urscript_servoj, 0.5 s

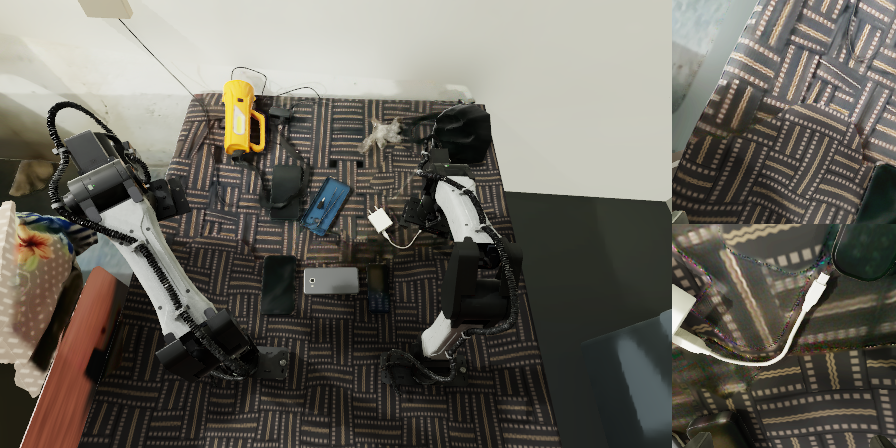R joints 1 96 76 -65 0 17, 319 -204 116, 8 0 -100, -27 -96 -2, 69. L joints 38 77 98 -84 7 11, 229 364 313, 43 19 -88, 42 -91 2, 94. Camera -132 13 932, 49 0 -87, 4 -100 2
servoj([0.0110, 1.6835, 1.3209, -1.1292, 0.0035, 0.2929]) # right
rq_move(67) # right
servoj([0.6712, 1.3373, 1.7034, -1.4645, 0.1258, 0.2002]) # left
rq_move(0) # left

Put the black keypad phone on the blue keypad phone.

servoj([-0.2110, 2.1008, 1.9060, -1.2625, -0.0374, 0.3250]) # right
rq_move(65) # right
